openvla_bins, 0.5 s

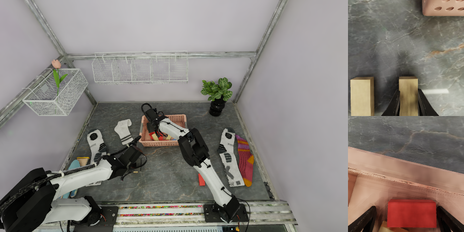R -116 74 941, -12 13 98, 97 -18 14, 85. L -215 273 775, 6 25 97, 100 -4 -5, 24. Camera 790, 0 -64 -77

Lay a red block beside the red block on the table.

126 128 128 129 127 128 219 128 128 128 128 128 128 0
